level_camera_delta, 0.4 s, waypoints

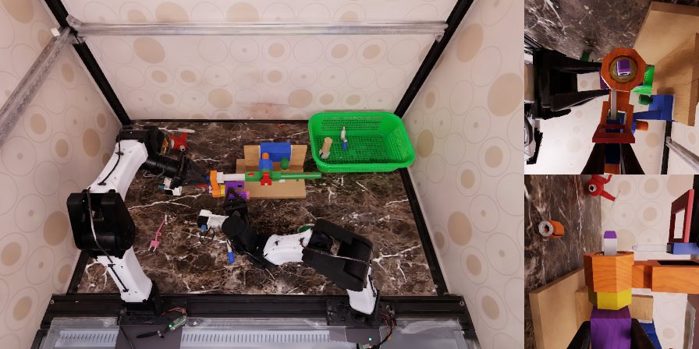R -97 782 407, -27 19 94, 2 -98 20, 28. L -175 714 432, 86 52 -5, -1 12 99, 11. Camera 912, 0 85 53, 100 0 0

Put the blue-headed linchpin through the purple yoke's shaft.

R496498497515499502495 L500500501500500500489
